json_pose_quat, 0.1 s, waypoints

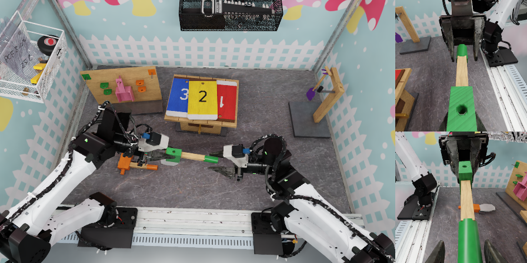R 139 -56 235, 8 99 -12, 99 -7 8, 41. L 150 70 262, -3 -93 -37, -99 8 -12, 20. Camera -139 -19 922, 48 2 -87, 4 -100 0
{"right": {"position": [0.139, -0.056, 0.235], "rotation": [0.430, -0.527, -0.531, -0.505], "gripper": 0.041}, "left": {"position": [0.150, 0.070, 0.262], "rotation": [0.376, 0.538, -0.631, 0.414], "gripper": 0.020}}

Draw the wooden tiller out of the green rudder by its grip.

{"right": {"position": [0.143, -0.055, 0.243], "rotation": [0.419, -0.521, -0.531, -0.521]}, "left": {"position": [0.151, 0.070, 0.261], "rotation": [0.375, 0.538, -0.631, 0.413], "gripper": 0.000}}
